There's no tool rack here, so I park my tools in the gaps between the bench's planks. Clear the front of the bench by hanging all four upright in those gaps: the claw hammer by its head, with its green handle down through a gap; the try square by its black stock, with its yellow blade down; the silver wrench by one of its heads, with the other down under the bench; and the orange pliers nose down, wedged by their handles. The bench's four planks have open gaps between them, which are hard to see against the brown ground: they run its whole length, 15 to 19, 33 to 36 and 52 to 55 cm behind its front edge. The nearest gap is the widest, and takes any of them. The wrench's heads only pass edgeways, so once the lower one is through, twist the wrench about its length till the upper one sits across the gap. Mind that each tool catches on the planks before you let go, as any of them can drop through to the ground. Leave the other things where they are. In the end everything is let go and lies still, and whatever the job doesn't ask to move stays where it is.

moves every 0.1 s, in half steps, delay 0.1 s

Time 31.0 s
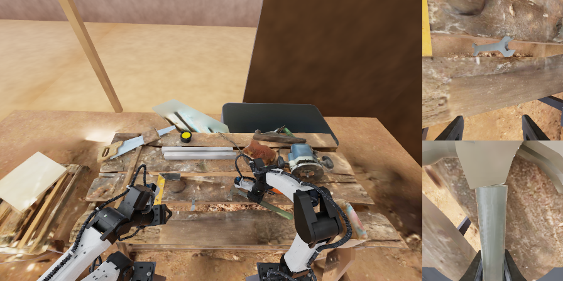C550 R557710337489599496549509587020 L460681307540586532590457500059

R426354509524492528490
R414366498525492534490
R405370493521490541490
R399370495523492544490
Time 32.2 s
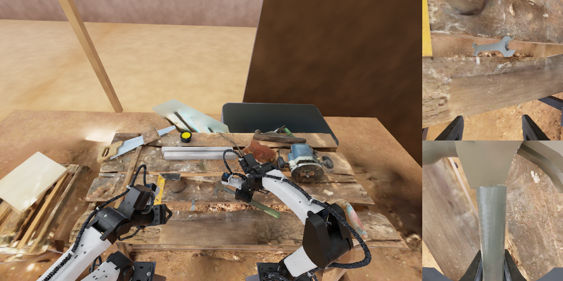C550 R535691331470595502539511591020 L460681307540586532590457501059

R411362523534492554490
R422368526534492550490
R432374525531492546490
R419362522532490552490
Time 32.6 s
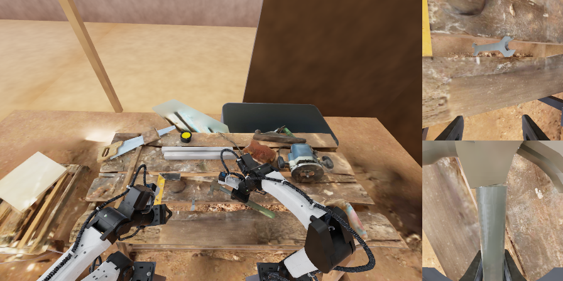C550 R530688331464593503537511592020 L460681307540586532590457501059

R428366523532492548490
R432368525533492546490
R440372526533494544490
R430362525534492550490
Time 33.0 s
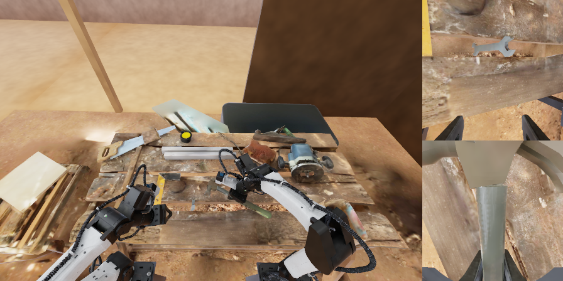C550 R527687330460592503536513592020 L460681307540586532590457501059

R434364525534492548490
R435368523533492546490
R419354520534488554490
R423358522534488554490
